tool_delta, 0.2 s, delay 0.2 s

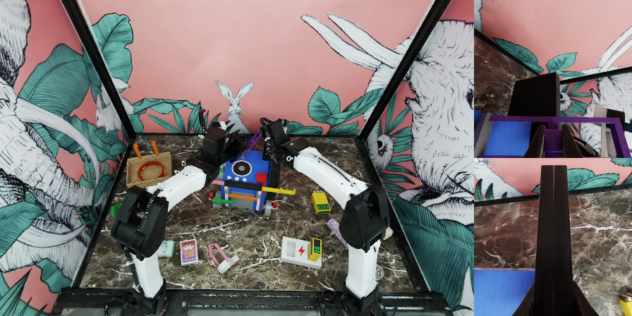R 152 692 596, 9 73 68, 99 1 -15, 29. L 40 638 606, 64 24 73, 40 -92 -5, 16. Camera 888, 0 77 63, 100 -1 0

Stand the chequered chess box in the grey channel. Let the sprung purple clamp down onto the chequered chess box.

R501500497499499499520 L500500500500500500493
